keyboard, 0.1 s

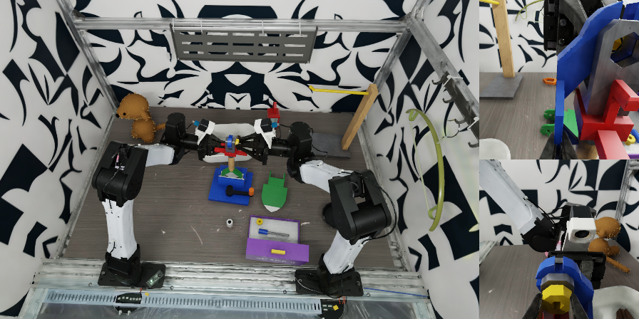R 3 667 518, -99 1 14, 14 0 99, 21. L -41 736 554, 99 3 -16, -16 -1 -99, 5. Camera 925, 0 82 57, 100 0 0

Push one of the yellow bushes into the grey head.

R> x21 L> x3
